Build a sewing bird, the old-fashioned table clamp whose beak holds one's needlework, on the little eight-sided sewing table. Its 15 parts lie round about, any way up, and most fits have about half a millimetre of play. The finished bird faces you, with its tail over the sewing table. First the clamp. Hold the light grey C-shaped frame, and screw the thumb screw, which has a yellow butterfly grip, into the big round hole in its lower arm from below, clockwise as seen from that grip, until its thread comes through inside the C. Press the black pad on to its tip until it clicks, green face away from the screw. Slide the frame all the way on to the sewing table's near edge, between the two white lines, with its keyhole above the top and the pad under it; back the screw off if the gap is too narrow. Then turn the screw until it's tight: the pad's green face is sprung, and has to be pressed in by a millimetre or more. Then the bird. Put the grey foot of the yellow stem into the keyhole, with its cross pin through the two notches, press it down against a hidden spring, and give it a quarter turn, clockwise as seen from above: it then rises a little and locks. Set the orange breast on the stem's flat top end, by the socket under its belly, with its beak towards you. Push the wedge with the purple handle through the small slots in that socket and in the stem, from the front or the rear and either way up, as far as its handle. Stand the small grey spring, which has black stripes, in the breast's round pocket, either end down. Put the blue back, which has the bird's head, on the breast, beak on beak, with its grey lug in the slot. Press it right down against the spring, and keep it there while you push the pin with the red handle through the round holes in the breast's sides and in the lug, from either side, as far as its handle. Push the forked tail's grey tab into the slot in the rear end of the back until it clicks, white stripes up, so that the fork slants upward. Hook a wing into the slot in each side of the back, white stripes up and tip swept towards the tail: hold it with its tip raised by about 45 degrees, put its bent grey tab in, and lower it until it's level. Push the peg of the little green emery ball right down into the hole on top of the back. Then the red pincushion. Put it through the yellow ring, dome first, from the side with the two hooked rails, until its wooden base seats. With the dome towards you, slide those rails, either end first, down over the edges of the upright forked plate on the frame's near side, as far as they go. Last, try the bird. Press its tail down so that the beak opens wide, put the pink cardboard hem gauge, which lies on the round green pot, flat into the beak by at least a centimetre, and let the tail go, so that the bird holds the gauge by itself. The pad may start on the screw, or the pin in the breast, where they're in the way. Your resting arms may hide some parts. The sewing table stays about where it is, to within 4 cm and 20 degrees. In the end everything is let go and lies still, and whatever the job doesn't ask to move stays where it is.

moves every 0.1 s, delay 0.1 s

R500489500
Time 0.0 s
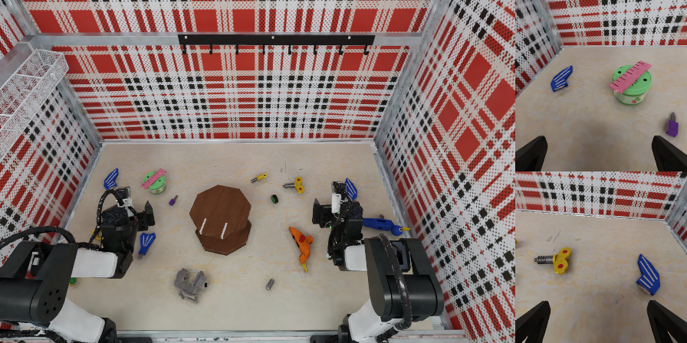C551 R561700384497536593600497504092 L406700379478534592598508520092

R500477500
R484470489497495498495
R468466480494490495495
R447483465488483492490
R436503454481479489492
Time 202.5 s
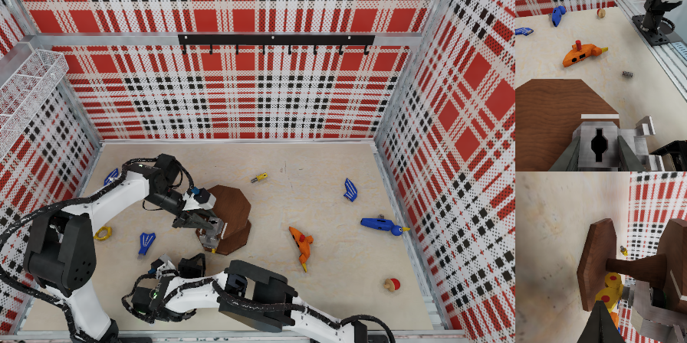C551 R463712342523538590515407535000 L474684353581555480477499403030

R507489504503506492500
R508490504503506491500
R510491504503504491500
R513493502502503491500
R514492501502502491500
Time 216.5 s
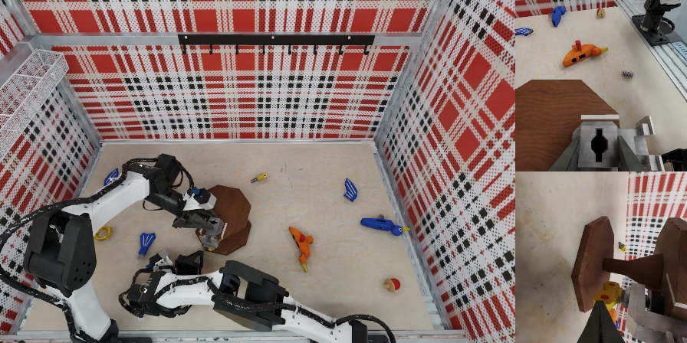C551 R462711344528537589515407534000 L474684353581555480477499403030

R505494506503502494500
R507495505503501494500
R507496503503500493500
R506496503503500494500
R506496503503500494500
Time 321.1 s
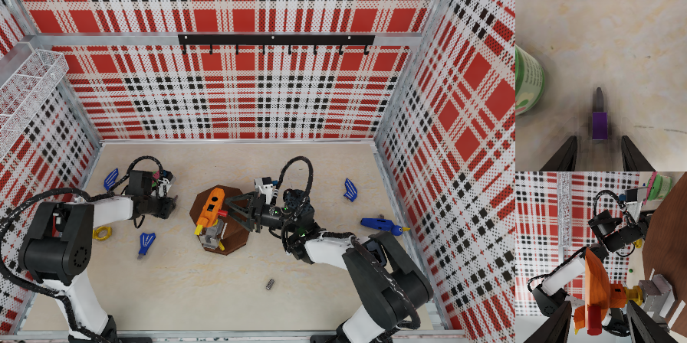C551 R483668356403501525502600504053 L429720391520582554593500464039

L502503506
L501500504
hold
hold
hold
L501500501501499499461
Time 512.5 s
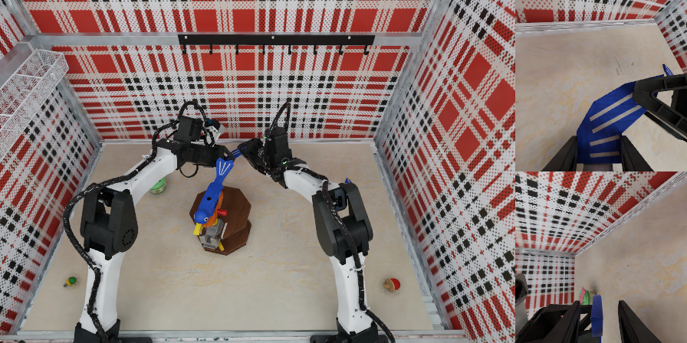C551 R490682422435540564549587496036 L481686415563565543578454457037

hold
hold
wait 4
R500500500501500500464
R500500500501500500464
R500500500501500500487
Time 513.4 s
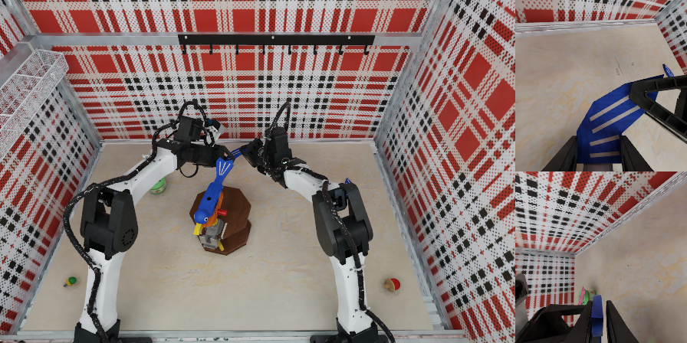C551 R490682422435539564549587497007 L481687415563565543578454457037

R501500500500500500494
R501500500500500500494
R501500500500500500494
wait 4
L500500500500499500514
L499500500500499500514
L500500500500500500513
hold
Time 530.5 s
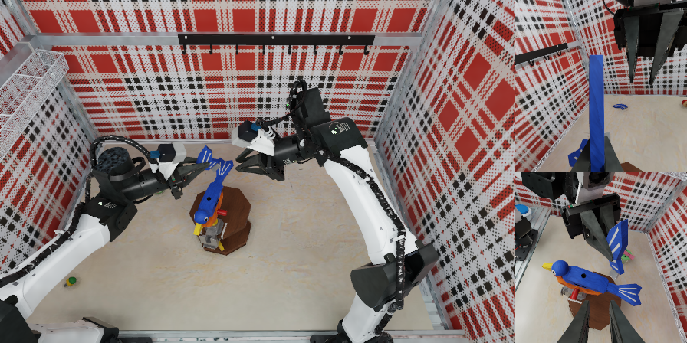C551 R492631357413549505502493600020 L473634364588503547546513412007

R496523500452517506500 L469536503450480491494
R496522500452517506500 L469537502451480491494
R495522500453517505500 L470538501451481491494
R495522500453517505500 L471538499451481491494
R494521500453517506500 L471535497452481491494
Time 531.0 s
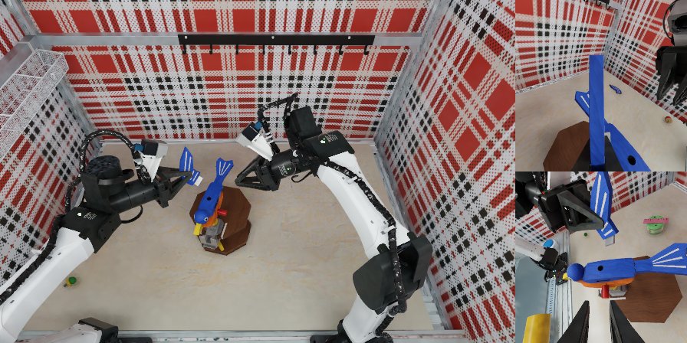C551 R491644356411546494522552582020 L460647364576526560565461435007

R495519501456516506500 L472530495453481490494
R495517502458515506500 L473525494455481490494
R495510503466513505500 L491518492466486492494
R496506503473510505500 L509513491476491494494
R496498503484507504500 L518510493485496497494
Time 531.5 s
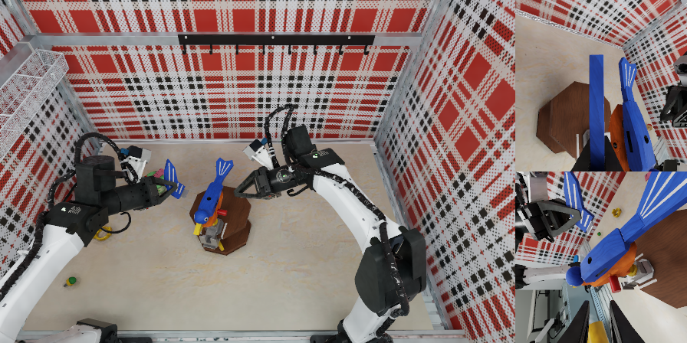C551 R490654355409539489532586540020 L453656361566548558569432477007

R497494503493504504500 L518504496492498498494
R498492503498502503500 L510500502496498499494
R499494502 L505498505
R499496502 L503498505
R499496502 L503497505
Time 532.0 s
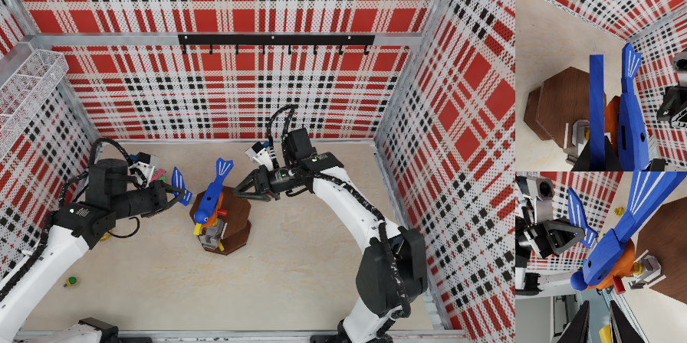C551 R489653356407536489531589532020 L456657359565551556569429484007

R499496502 L504497505
R499497502 L504497504
R499497502 L504497504
R499497501 L504497504
R499497501 L504497504
R499497501 L504497504
R499497501 L504497503
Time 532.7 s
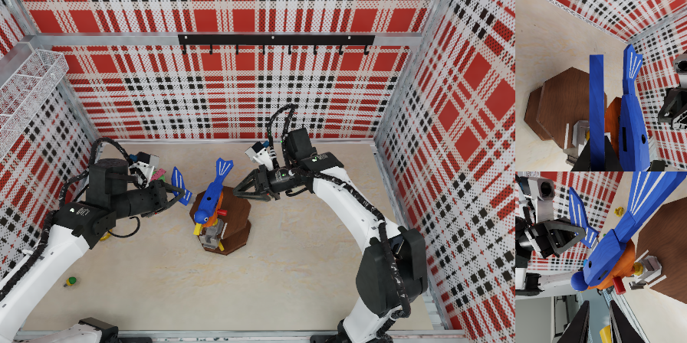C551 R489653356407536490531589532020 L456657360565551556569429485007

R500497501 L503497502
R500497501 L502497501
R500498501 L501497501
R500498501 L501498500
R500498501 L501498500
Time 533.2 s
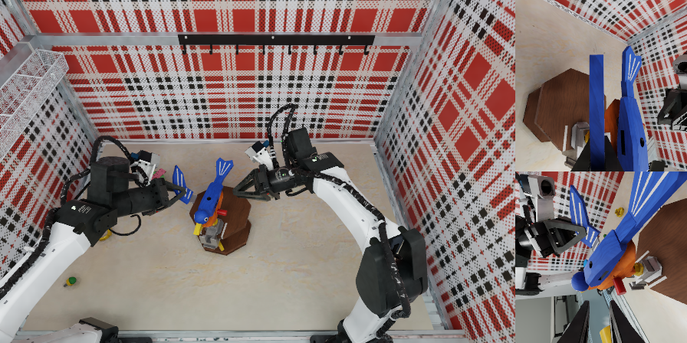C551 R489653356407536490531589532020 L457657360565551556569429484007

R500498501
R500498501
R499498501
hold
hold
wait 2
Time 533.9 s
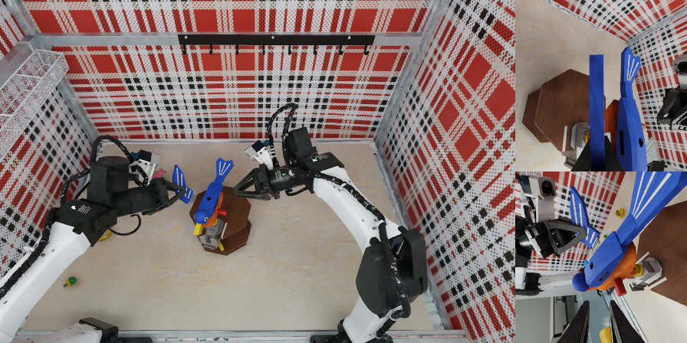C551 R489653356407535490530589533020 L457656360565551556569429484007

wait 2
L504500499
L506500498
L506500498
L506499499500500500494
L505499500
L504499501
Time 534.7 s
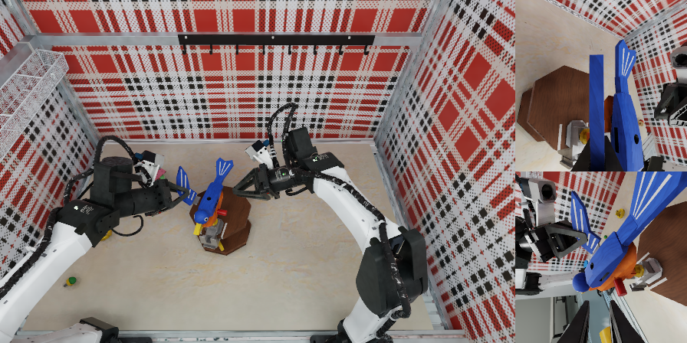C551 R489652356407535490530589533020 L460656359567551553568429481007

L501499502
L499499504
L498499504
L498499504
L498499503
L498499504
L498499504
L498499503
L498499503
L498499503
L498499503
L498499503
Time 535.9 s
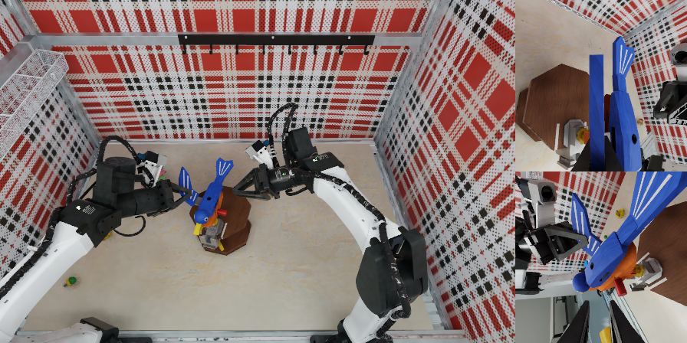C551 R489652356407535490530589533020 L461657359567551553568429482007

L499499503
L499499502
L500498502
L500498501
L500498501
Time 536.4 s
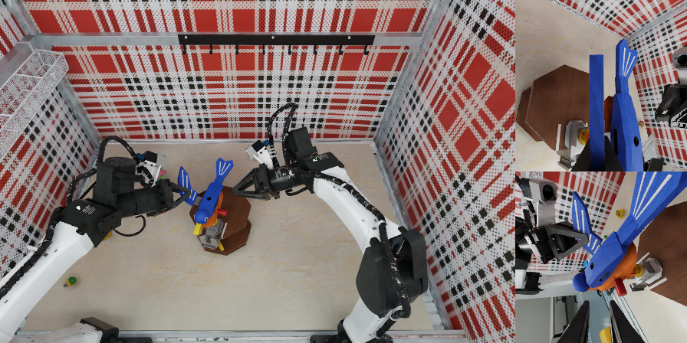C551 R489652356407535490530589533020 L460657359566552555569429483007

L501498501
L501498501
L501498501
L500498501
L500498501
L500498501
L501498501
L500498501
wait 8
L501500500
hold
L502500499
L502500499
L502501499
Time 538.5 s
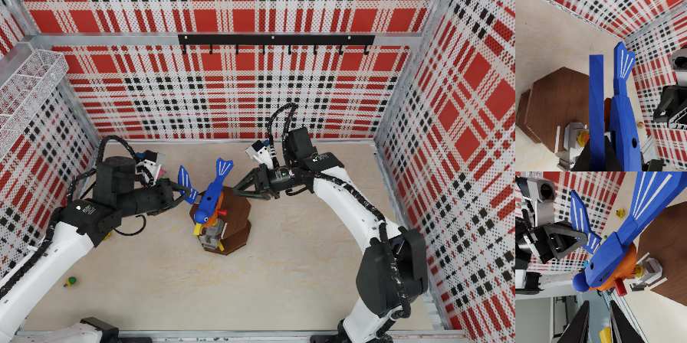C551 R489652356407535490530589533020 L461656359566551555569429483007

hold
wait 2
L502501499
L503501499
L503501499
L502501499
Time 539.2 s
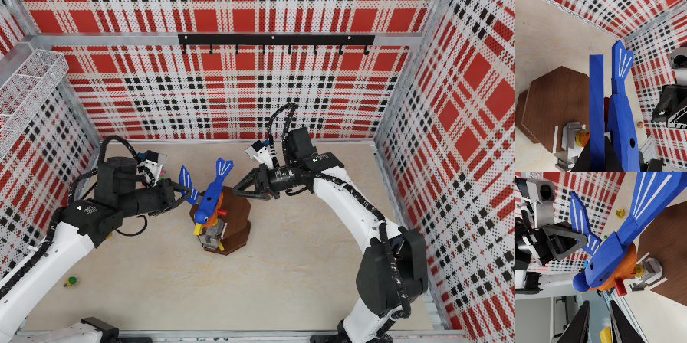C551 R489652356407535490530589533020 L461656359566551555569429482007

L502501499
L502501499
L504501499
L506501499
L507501499
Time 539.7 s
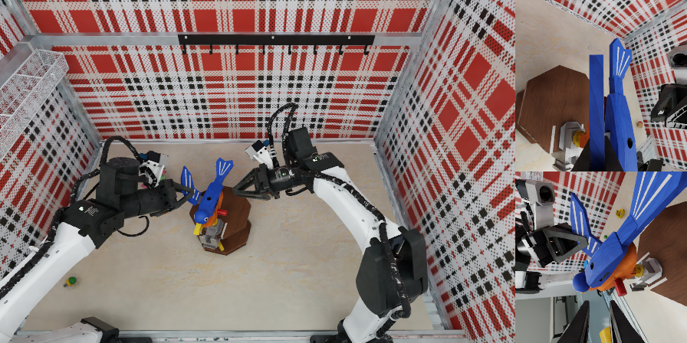C551 R489652356407535490530589533020 L463656359567551555569429482007

L507501499
L507501499
L508502499
L506502500
L503502500
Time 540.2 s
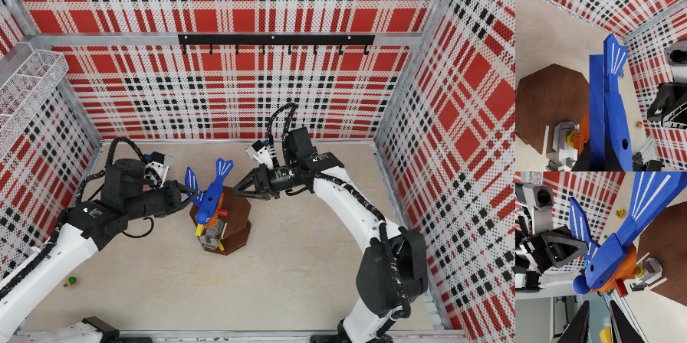C551 R489652356407535490530589533020 L466656358566551555569430482007

L501502501
L501502501
L501502501
L501502501
L501502501
L501502500
hold
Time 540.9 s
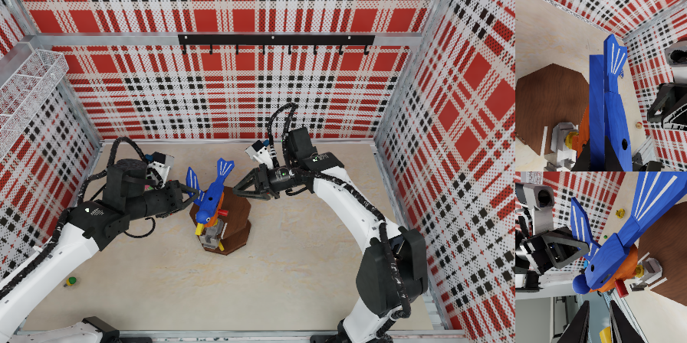C551 R489652356407535490530589533020 L466656358566551555569430483007

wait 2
L500501500498501495494
L501501500497500490494
L500502500496501486494
L500503498495501483494
L500502497495502482494
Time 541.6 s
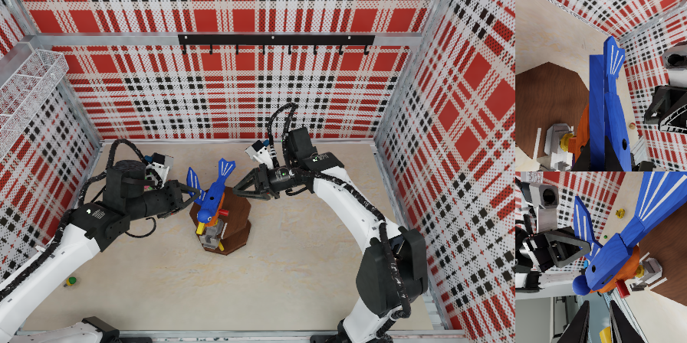C551 R489652356407535490530589533020 L466657359571545554561422485007

L500502497495502482494
L500502497496502482494
L500502497496502482494
L500502497496501482494
L500502497496502482494
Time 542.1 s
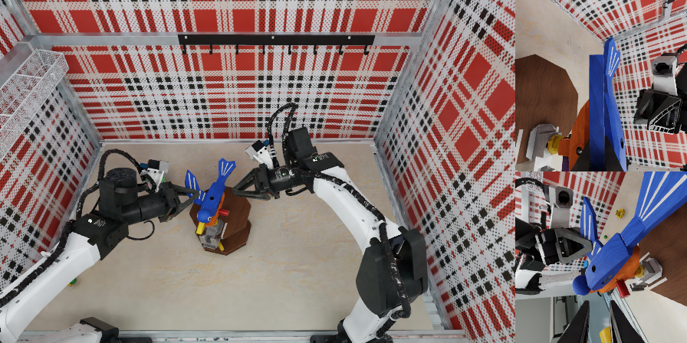C551 R489652356407535490530589533020 L466658359579532552543410490007

L500502497496501483494
L500502497496502483494
L500502497495502483494
L500502497495502482494
L501502497496502482494
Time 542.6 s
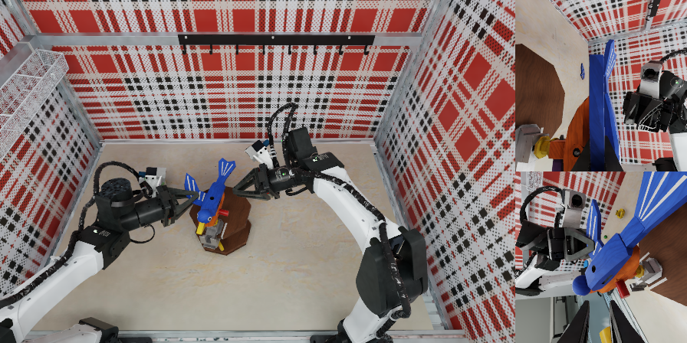C551 R489652356407535490530589533020 L466659359584517551523403495007

L501502497496502482494
L500501498497502487494
L499500499499501492494
L499499498500501496494
L499499498
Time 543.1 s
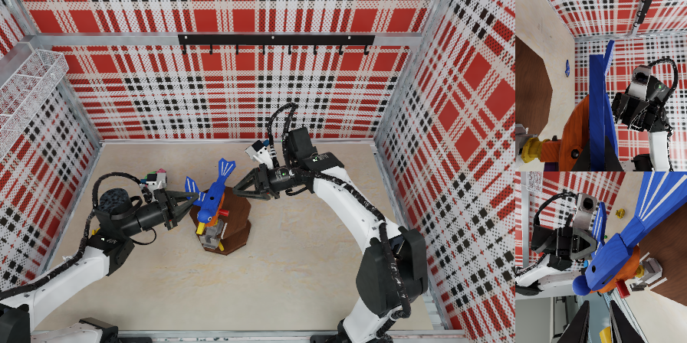C551 R489652356407535490530589533020 L466660359586507550508400499007

L499499498
L499499499
L499499499
L499499498
L499499498502500499540
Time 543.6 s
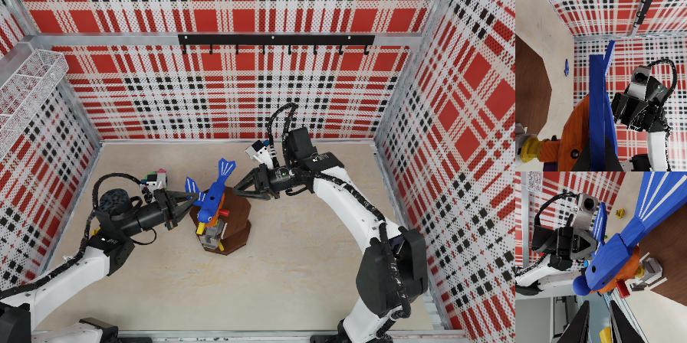C551 R489652356407535490530589533020 L466660359586507550508400500007

L499499499502500499540
L499500498501500500540
L499503498500500500523
L499504498499500500516
L499504498499500500505
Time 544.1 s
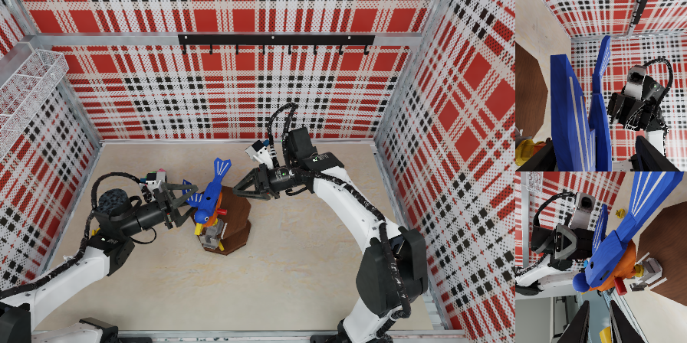C551 R489652356407535490530589533020 L466659359586504550507400497068

L499505498
L499505498
L499505498
L489505493
L481505488
L478505484
L483505486
L488508487497502502500
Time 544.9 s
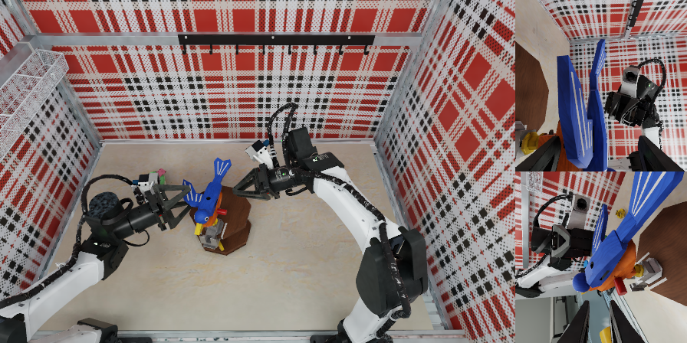C551 R489652356407535490530589533020 L460657356586502552505400495068

L489511488496502502500
L488512488496502502500
L489512488497502502500
L491512489497502502500
L491511489497502502500
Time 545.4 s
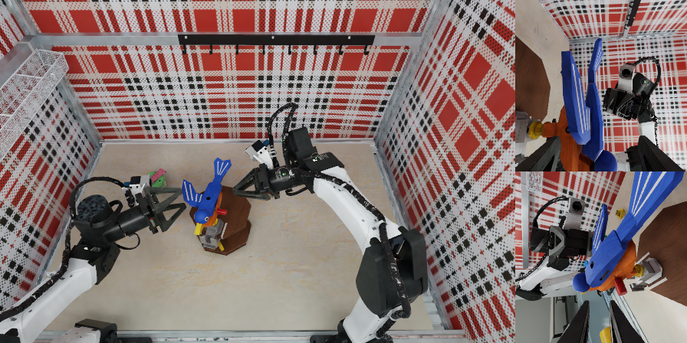C551 R489652356407535490530589533020 L457657354586503551506400496068

L491511489497501502500
L491510490497501502500
L494511491497501502500
L496512494497501502500
L498512495497501502500
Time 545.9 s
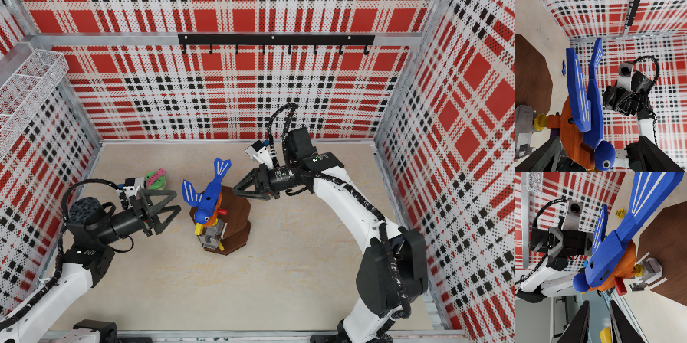C551 R489652356407535490530589533020 L455656352586503551506400496068

L498511495497501501500
L498511495
L498511496
L498510496
L498509496
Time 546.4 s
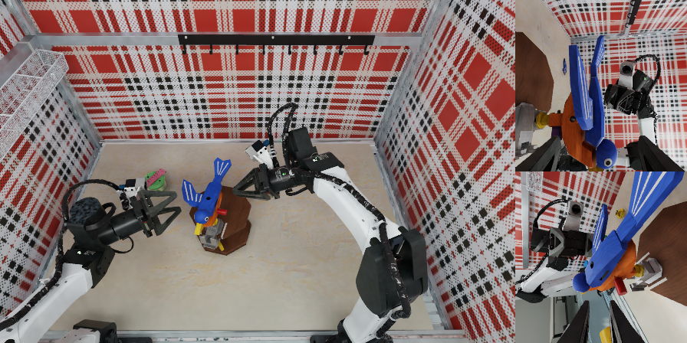C551 R489652356407535490530589533020 L455657352586504550506400496068

L498509496
L498509496
L498509496
L498509496
L498508497
L498505498
L499503499
L499502499
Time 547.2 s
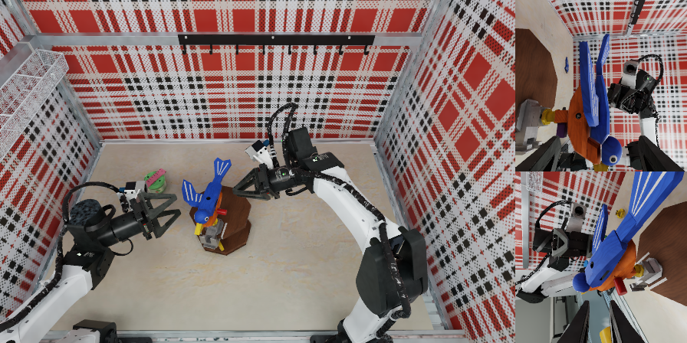C551 R489652356407535490530589533020 L454659351587505550506400499068

L500502499
L500502499
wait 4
R514507507501501496500
R527514513501503491500
R548525525502505484512
R563540533502507478512
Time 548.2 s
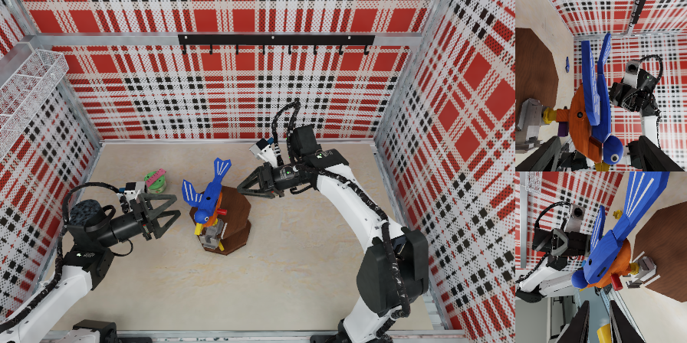C551 R495652360408539494535587536025 L454659351587505550507400499068

R571552534500507473513
R575557530499507471507
R574555527500505470511
R575553527500505470508
R576552528500505470511
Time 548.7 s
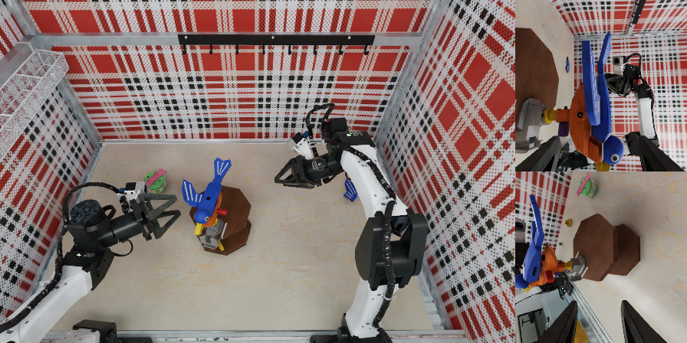C551 R524666376424565509563570533045 L454659351587505550507400499068

R577552529499505470507
R578552530499506470511
R578551531499506471508
R579551531499507471505
R580550532500507471500
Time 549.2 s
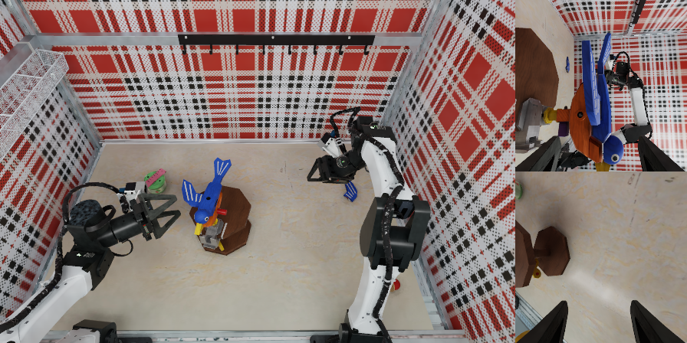C551 R552682389450585518586544527060 L454659351587505550507400499068

R581549535501507470500
R581548536501507470500
R580549537501508471500
R580550537501508472500
R558548528500506479500
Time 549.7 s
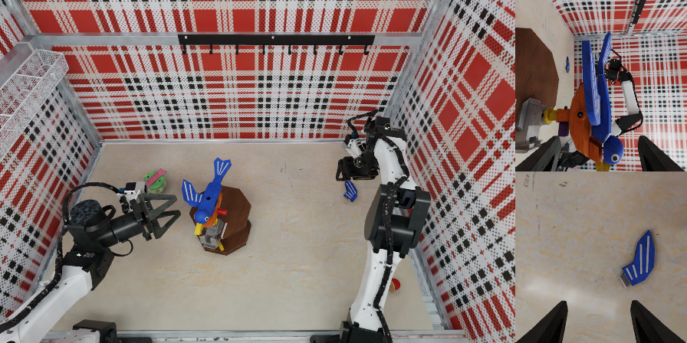C551 R580697403482595525597514518060 L454659351587505550507400499068

R537544520499503485500
R518536511499501491500
R510531507498501494500
R506527502497501496500
R504525499496501497500
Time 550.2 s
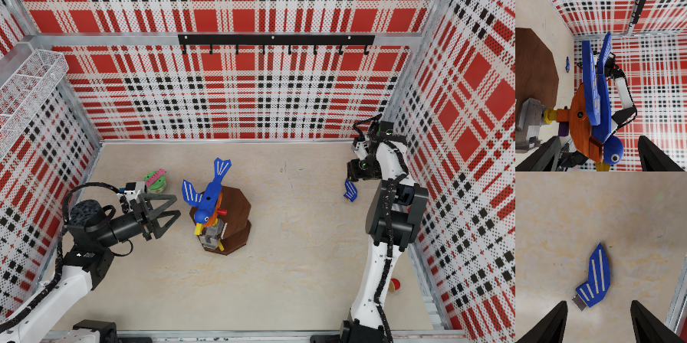C551 R590705409494596529599502515060 L454659351587505550507400499068

R503524497495501498500
R502523496495500498500
R502522496495500499500
R502522495494500499500
R501523495494501499500
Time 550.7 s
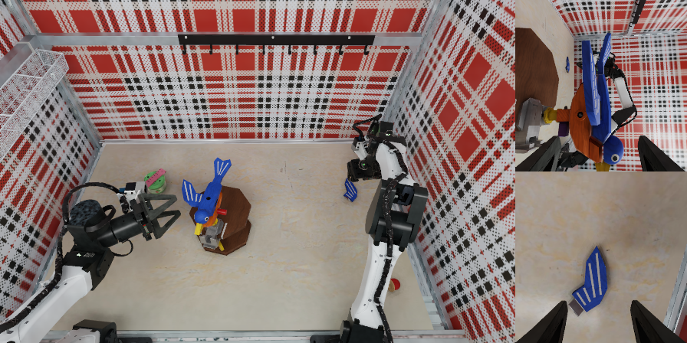C551 R590705410494595530599501515060 L454659351587505550507400499068

R501522495494501499500
R502521495494501499500
R501521495494501499500
R501521495494501499500
R502520495494501499500
R502520495495501499500
R501520495495501499500
R501520495495501499500
R501520494494501499500
R501520494494501499500
R501520494494501499500
R501520494494501499500
R501520494494501499500
R501520494494501499500
R501518495495501499500
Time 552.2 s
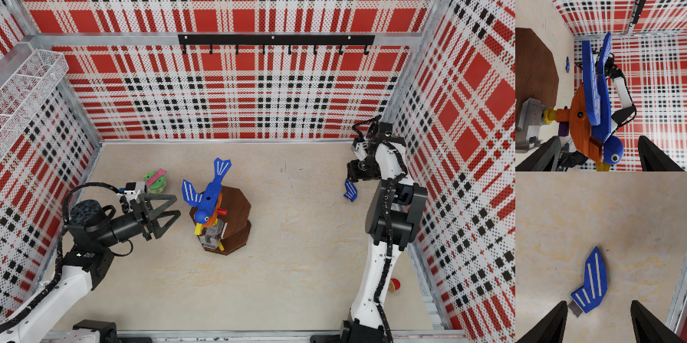C551 R590708409495596528599501515060 L454659351587505550507400499068

R500513495496500499500
R499506496
R499503498
R499502498
R499502498
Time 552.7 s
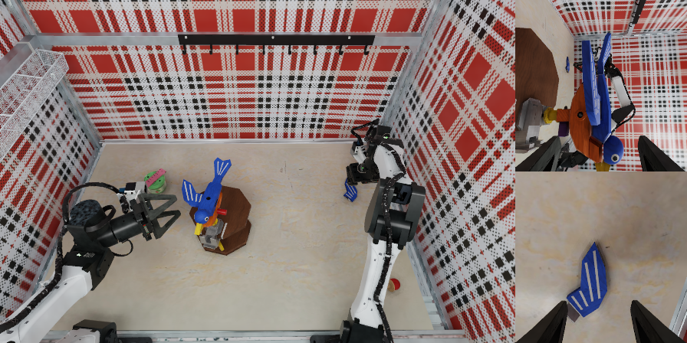C551 R591710409496597525599500515060 L454659351587505550507400499068

R497511501
R496517503
R495522505500499501500
R496519504
R498515505
R498511506
R498510506
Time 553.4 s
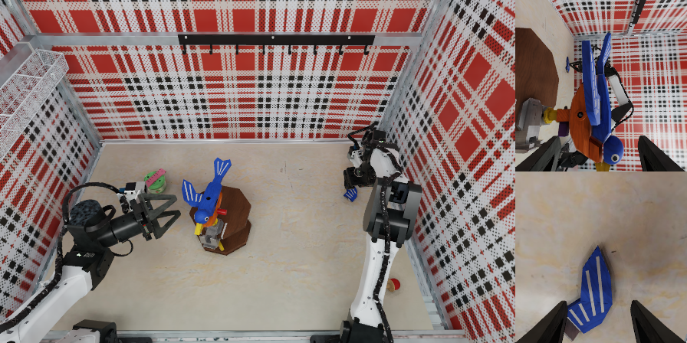C551 R590717410495597525599501516060 L454659351587505550507400499068

R497512505
R497512504
R497512504
R497512504
R498509503
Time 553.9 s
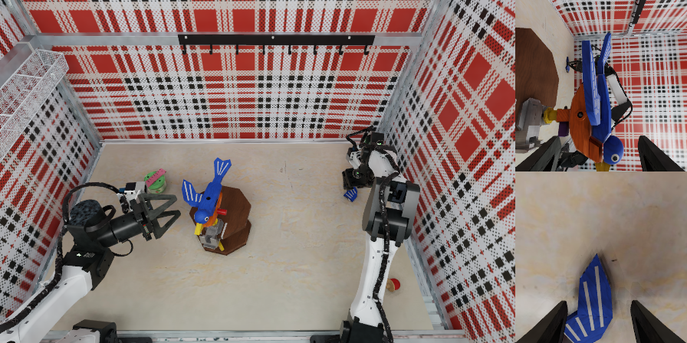C551 R590720411495597525599501516060 L454659351587505550507400499068

R498506502
R498503502
R498503501
R498503501
R498503501
R497503501
R497503501
R498503501
R498503501
R498503501
R498503501
R498503501
R498503500
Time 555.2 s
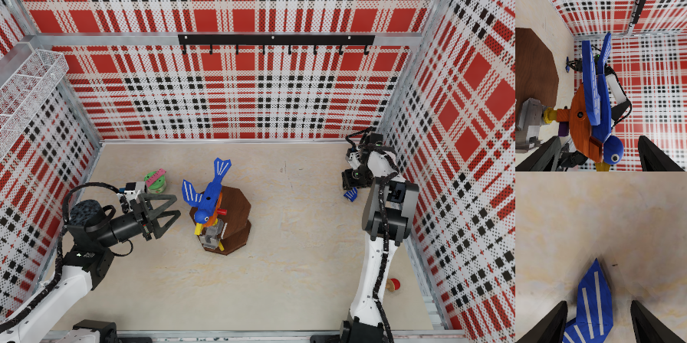C551 R590721411496597525599500516060 L454659351587505550507400499068

R498502500
R498501500
R498501500
R498501500500501501460
R498501500500501501460
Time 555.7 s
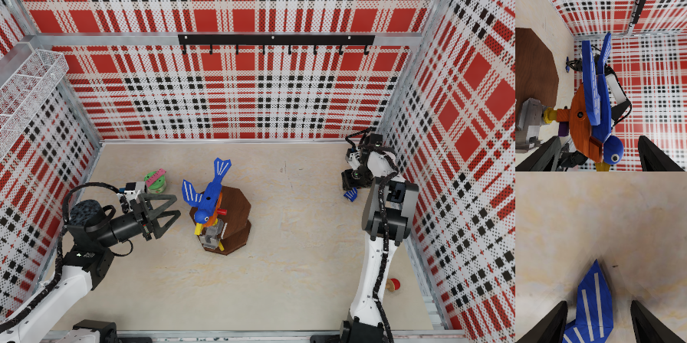C551 R590721411495597525599500516041 L454659351587505550507400499068

R498501500500501501460
R498501500500500500469
R498501500500500500469
R499501500500500500469
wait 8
R499490499 L502497497504499504495
R499480499 L504493493508498508495
